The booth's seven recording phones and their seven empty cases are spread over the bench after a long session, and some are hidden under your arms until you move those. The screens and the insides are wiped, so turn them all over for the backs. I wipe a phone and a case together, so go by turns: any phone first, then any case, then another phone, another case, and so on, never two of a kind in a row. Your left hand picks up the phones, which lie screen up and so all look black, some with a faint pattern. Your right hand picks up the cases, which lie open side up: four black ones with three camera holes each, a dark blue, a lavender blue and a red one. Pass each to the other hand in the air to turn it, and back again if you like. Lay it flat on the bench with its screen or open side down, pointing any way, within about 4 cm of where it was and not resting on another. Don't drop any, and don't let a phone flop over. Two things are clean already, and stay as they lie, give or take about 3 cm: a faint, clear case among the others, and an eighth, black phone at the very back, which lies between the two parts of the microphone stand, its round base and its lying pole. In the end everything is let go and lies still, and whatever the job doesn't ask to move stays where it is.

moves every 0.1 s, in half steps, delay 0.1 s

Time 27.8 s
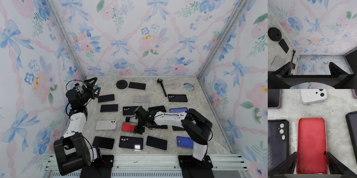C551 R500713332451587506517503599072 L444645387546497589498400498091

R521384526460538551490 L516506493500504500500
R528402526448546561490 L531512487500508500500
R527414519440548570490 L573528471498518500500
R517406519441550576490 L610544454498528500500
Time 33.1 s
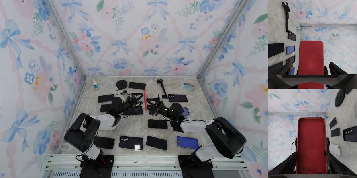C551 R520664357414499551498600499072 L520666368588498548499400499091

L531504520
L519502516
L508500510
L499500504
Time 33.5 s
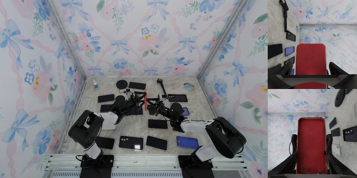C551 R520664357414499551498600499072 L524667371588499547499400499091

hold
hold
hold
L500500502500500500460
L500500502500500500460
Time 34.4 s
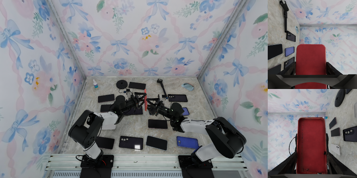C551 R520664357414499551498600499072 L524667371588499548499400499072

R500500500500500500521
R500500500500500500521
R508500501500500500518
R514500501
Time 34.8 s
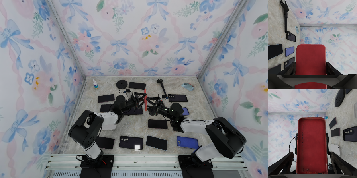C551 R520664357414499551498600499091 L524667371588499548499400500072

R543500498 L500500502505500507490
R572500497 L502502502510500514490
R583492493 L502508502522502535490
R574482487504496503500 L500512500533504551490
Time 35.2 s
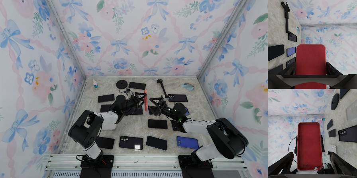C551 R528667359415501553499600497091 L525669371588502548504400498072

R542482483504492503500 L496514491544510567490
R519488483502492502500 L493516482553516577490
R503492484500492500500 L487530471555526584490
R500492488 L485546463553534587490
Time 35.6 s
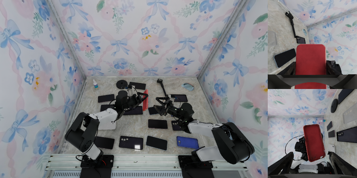C551 R535665358415500552498600498091 L524671372586522545537411473072

R501490492 L477562451550542589490
R503490494 L472568442549550587490
R503488494 L466570431548558582490
R505490497 L461570426546566580490
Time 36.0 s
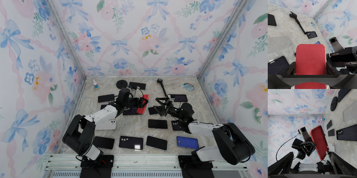C551 R535665357414500551499600498091 L520682367580548536560442445072

R502494498 L456572419545574574490
L453572416544580569490
L448574409539588562490
L447576403536594558490
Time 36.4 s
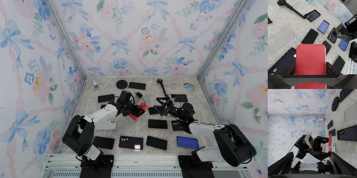C551 R535664357414499551498600499091 L514693357571567522552472419072

L444574400531598551490
L442578396524600545490
L445586404515586537490
L450596411507574530490
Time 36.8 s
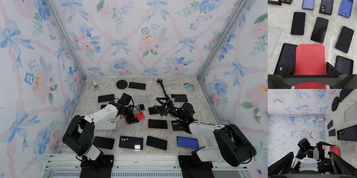C551 R535664357414499551498600499091 L507703346559580506514497401072

L462602430498550522490
L475598450495532513490
L486576469497516506490
L494556480498508500490
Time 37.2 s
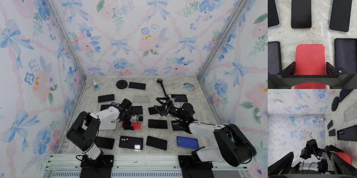C551 R535664357414499551498600499091 L502717337549587493489498401072

L499532486
L500522488
L497516483
L496516479494502501490
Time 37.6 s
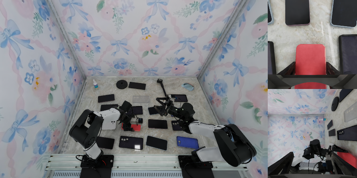C551 R535664357414499551498600498091 L502721338550586495487501401072

L492514476491500502490
L493514474491500502490
L491514474489500502490
L491514474489500502490
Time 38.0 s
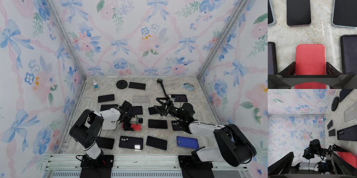C551 R535664357414499551498600498091 L502722338550586495487502401072

L492512476489500502490
L497506483492500500490
L498502487494500501490
L500500490
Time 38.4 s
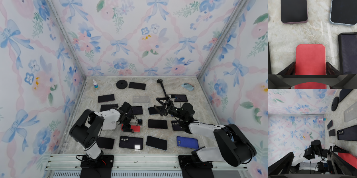C551 R535664357414499551498600498091 L501723336549587493486500401072

L501500492
L501500494
hold
hold
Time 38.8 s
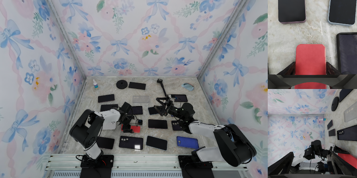C551 R535664357414499551498600498091 L501723335549587492486499401072

hold
hold
hold
L500500502500500500521
L500498502500500498521
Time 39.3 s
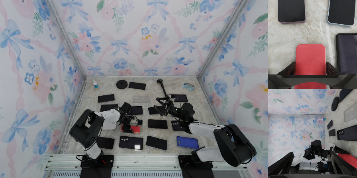C551 R535664357414499551498600498091 L501723335549587492486498401073

L500490502500500498518
L500482502
L497450504
L496416509
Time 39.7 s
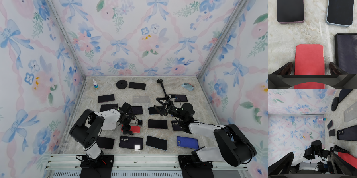C551 R535664357414499551498600498091 L501723334549587490486496401091

L474400532507498497500
L450404550507496497500
L402440569504492501500
L369470579500492502500
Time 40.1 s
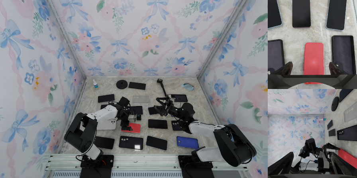C551 R535664357414499551498600498091 L497711340551586493490498401091

L353484586500494502500
L351494590500498502500
L355492589502502500500
L355490589504504501500
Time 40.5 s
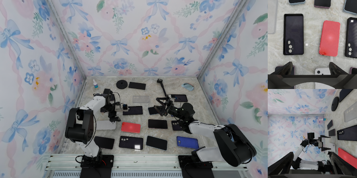C551 R535664357414499551498600498091 L473710357550587498502497400091

L360488584502504500500
L363490580502502500500
L389492559
L413492541498504500500
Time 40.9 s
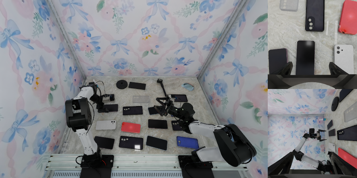C551 R535664357414499551498600498091 L449709375550587503507500400091

L455492512496506499500
L480492496494506499500
L492494486494506499500
L494496491
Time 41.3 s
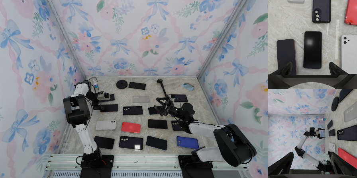C551 R535664357414499551498600498091 L442709378550586502506499400091

L493496495
L493496497
L492496499
L493498497
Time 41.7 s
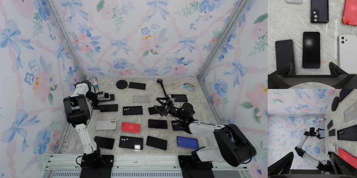C551 R535664357414499551498600498091 L442708378551586501504498400091

L494500497
L496502497
hold
hold
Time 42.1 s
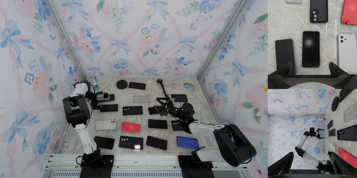C551 R535664357414499551498600498091 L441708378551586500504498400091

hold
L512512502
L524520504
L552542506
L576562506
L580560509
L564548516
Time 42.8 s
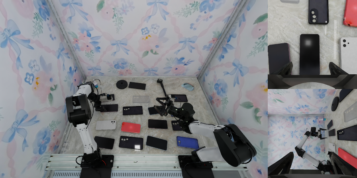C551 R535664357414499551498600498091 L448714377551586498503496400091

L533528520506492501500
L515516515506492501500
L506510509504494501500
L507506505
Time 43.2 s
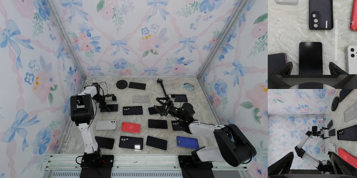C551 R535664357414499551498600498091 L454718378550587499503498400091

L506504503
L506504501
L504512499
L502520498
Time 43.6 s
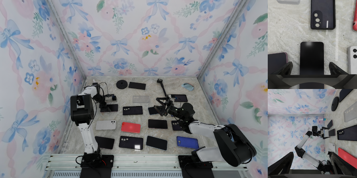C551 R535664357414499551498600498091 L454719379550587501505498400091

L502524500
L501528504
L502522502
L502516500
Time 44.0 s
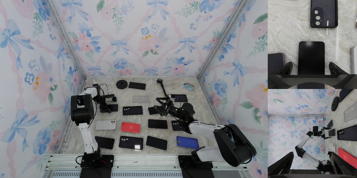C551 R535664357414499551498600498091 L454722379550587501505498400091

L502506500
L502504502
hold
hold
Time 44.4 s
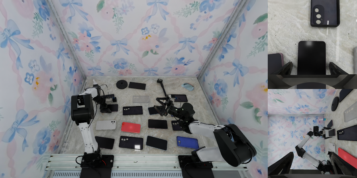C551 R535664357414499551498600498091 L454723379550587502505499400091

hold
hold
hold
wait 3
L502498500500500498460
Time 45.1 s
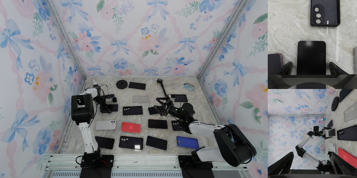C551 R535664357414499551498600498091 L454723379550587501505498400091

L502498500500500498460
L502498500500500498460
L502500500500500500460
L502498500500500500460
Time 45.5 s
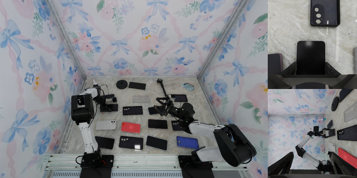C551 R535664357414499551498600498091 L454723379550587501505498400068

L502498500500500500460
R505502493500510500500 L502484500
R510504488500518500500 L502470500
R516502481502528500500 L502430500
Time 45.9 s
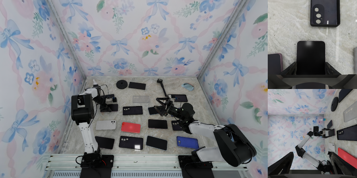C551 R535665356415500552499600498091 L454723379550587501505498400068

R518494481504536503500 L502392502500498500490
R518494493504530501500 L515380509504484501490
R517498505500522500500 L527380509506470501490
R514500513498516500500 L550400503504446499490
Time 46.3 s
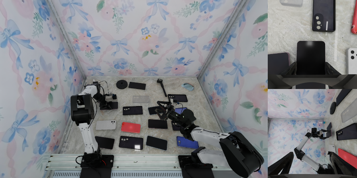C551 R536665352421498561498600500091 L455715380550587501508497400068

R509502508498510498500 L564424506505426495490
R505502505498506498500 L572440505503410484490
L572442520506402477490
L569428531513398466490
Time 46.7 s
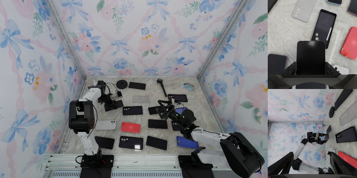C551 R538665353424499565498600499091 L467707376550586512537492407068

L571414536517396454490
L572408538517400442490
L573402542517406434490
L575404557516414428490
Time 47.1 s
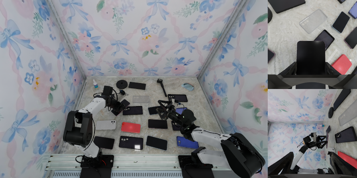C551 R538665353424500566498600498091 L480703373553578533571480433068

L577404565514422423490
R500496500 L579400568514430417490
R500496500 L580390564512438413490
L579382554512444407490
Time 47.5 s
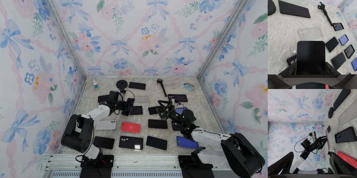C551 R538665353424500566499600498091 L494699374560564548580453462068

L581376544508450402490
L578372527503458397490
L576370516498462394490
L567362502494470389490
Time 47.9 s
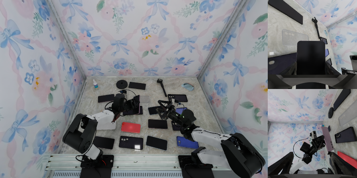C551 R538665353424500566499600499091 L509692375570543557561423484068

L563354491491476386490
L545356488493482395490
L533360488497486406490
L512376500505486430490
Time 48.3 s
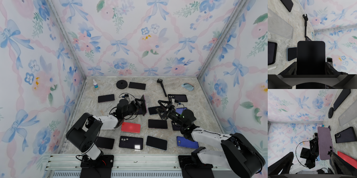C551 R538665353424500566499600499091 L521684369578522559525403503068

L500392508512488447490
L491408515517488465490
L489420514519488473490
L488430512520490479490
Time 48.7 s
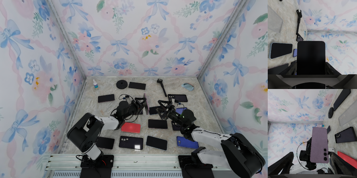C551 R538665353424500566499600499091 L523677368580511560506401509068

L488432512522490482490
L490436508521492484490
L493442507519494485490
L495452503516496489490
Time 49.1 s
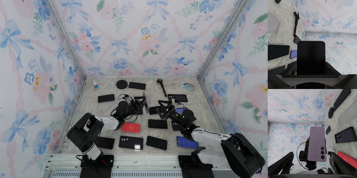C551 R538665353424500566499600499091 L522673370578505563501400506068

L496462501514498492490
L498472500509500496490
L498482498507500497490
L500494498
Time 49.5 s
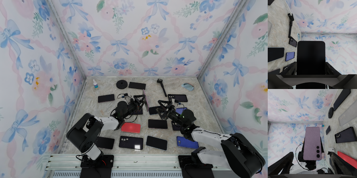C551 R538665353424500566499600499091 L522668370577499564498400501068

hold
L500508500
L500508500
L502508500
L502506500
L502506500
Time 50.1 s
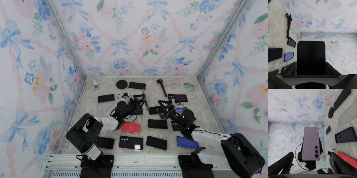C551 R538665353424500566499600499091 L522667370577497564497400499068

L502506500
L502506500
L502506500
L502506500
L502506500
L500506500
L500506500
L500506500
L500506500
hold
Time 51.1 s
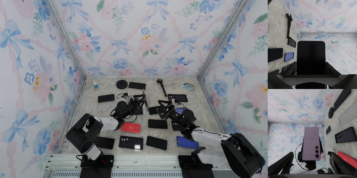C551 R538665353424500566499600499091 L522667370577497564497400499068

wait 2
R486500499
R473500501
R451502503502500500500
R435508508
R447510512
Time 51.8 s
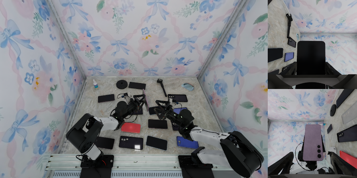C551 R532664352423499563498600499091 L522668370577497564497400499068

R469504513502508500500
R493500513504510501500
R498504510502508500500
R500508508
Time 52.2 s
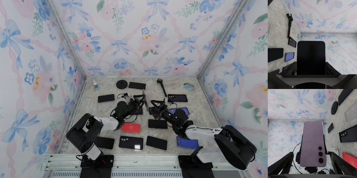C551 R526664353423498564498600500091 L522668370577498564498400499068

R499510506
R499510504
R497510504
R487508502
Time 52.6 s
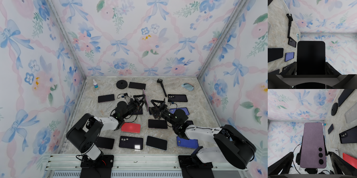C551 R527665354424498565498600500091 L522668370577498564498400499068

R477504502
R471500501
R473498503
R485500503
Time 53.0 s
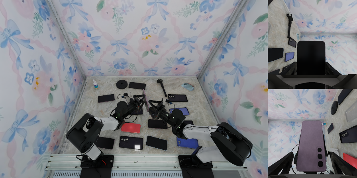C551 R523665354424499565498600500091 L522668370577498564498400499068

R495502503
R501502504
hold
hold
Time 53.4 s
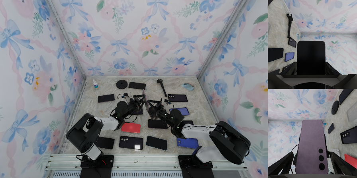C551 R521665354424498565498600500091 L522668370577498564498400499068

hold
R500502500500500498460
R500502500500500498460
R500500500500500500460
